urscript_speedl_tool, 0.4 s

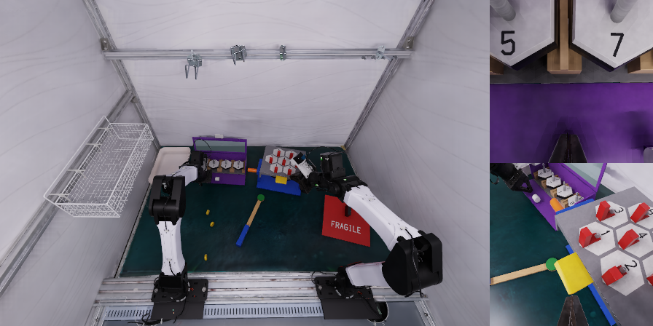R 197 659 496, -61 58 54, 66 0 75, 0. L -218 862 648, 5 87 50, 100 0 -8, 0. Camera 887, 0 75 66, 100 0 0

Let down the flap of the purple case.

speedl(in_tool([0.000, 0.000, 0.000, 0.00, 0.00, 0.00]), a=5) # right
rq_move(255) # right
speedl(in_tool([-0.030, 0.002, 0.015, 0.00, -0.04, 0.00]), a=5) # left
rq_move(254) # left
